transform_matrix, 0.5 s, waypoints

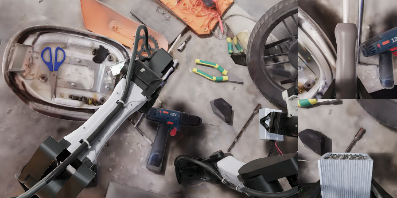R 137 -422 137, 24 1 -97, -14 -99 -5, 65. L 213 20 127, 2 -14 -99, -57 -81 10, 29. Camera 48 154 884, 21 -22 -95, -5 -98 21
right matrix: 0.961 -0.140 0.237 0.137 -0.148 -0.989 0.014 -0.422 0.233 -0.049 -0.971 0.137; gripper: 0.065
left matrix: 0.819 -0.573 0.025 0.213 -0.565 -0.813 -0.139 0.020 0.100 0.100 -0.990 0.127; gripper: 0.029

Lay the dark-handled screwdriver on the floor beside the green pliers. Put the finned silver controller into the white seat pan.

right matrix: 0.969 0.073 0.237 0.150 0.056 -0.995 0.077 -0.410 0.241 -0.062 -0.968 0.142; gripper: 0.024
left matrix: 0.474 -0.878 -0.069 0.245 -0.873 -0.458 -0.169 -0.042 0.116 0.140 -0.983 0.100; gripper: 0.000
